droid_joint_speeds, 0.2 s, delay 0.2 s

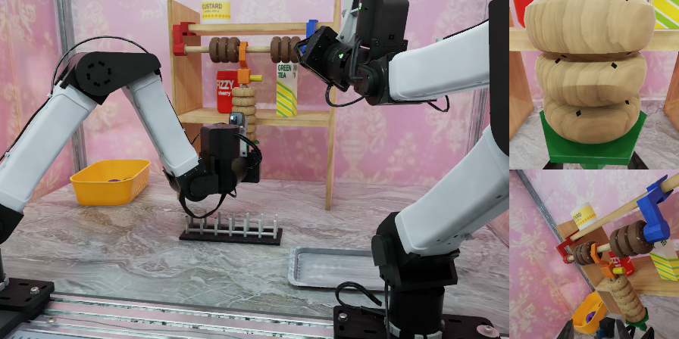R joints 22 45 33 22 -15 33, 280 -150 367, 79 59 17, 58 -65 -49, 30. L joints -48 128 63 65 -46 -1, 444 -9 133, 100 -4 -1, -4 -100 0, 49. Camera -508 -185 358, 96 15 -25, 16 -99 0

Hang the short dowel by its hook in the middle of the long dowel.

[0.00, 0.00, 0.00, 0.00, 0.00, 0.00, 0.68, -0.28, -0.16, -0.39, 0.25, -0.27, -0.01, 0.47]
